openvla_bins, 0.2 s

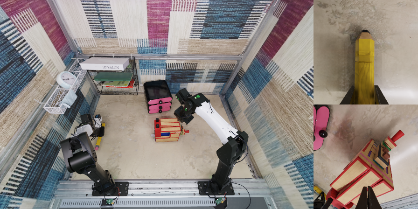R 141 98 832, -18 48 86, 68 69 -24, 3. L -402 201 965, -1 25 97, 100 -3 2, 25. Camera 911, 1 -63 -78

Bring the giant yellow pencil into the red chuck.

128 128 128 128 128 128 7 128 129 129 127 129 128 0
